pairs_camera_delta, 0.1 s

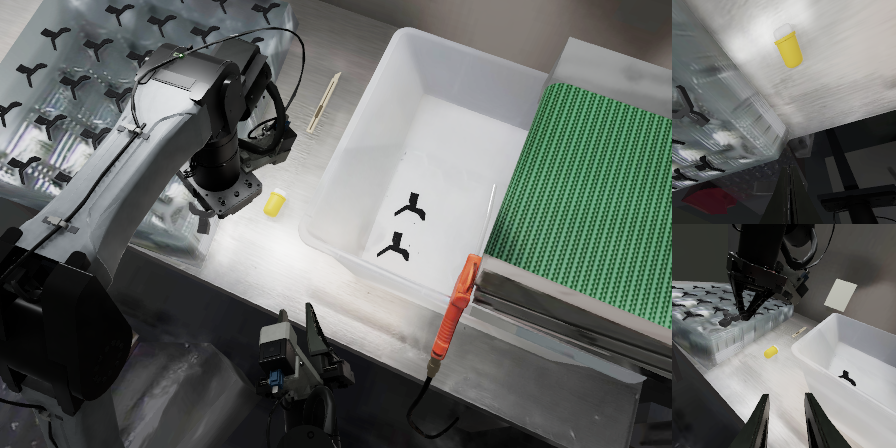R -47 112 656, -15 -87 47, 96 -25 -15, 31. L -153 -26 720, -12 42 90, 66 71 -25, 3. Camera 781, 0 -39 -92

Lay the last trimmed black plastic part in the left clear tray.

R: position x=+4 y=+10 z=+10 rotation rx=-1.8 ry=+1.5 rz=-0.8 grip=+1 | L: position x=-36 y=-10 z=+20 rotation rx=-4.2 ry=-0.3 rz=+14.7 grip=-3
